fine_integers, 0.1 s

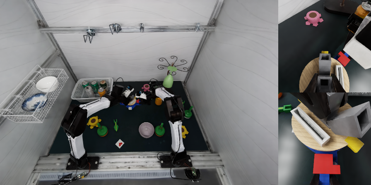R 437 -80 73, 2 72 -69, 100 -2 0, 12. L 440 3 132, 52 -55 -65, -73 -69 0, 20. Camera -135 -60 882, 65 -1 -76, -2 -100 0
43731,-7971,7320,-17706,-17278,-7540,1189,44001,320,13234,23789,-10214,10876,1983

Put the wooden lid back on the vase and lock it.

43714,-8132,7137,-17868,-17337,-7450,0,43998,316,12872,23845,-10263,10859,0
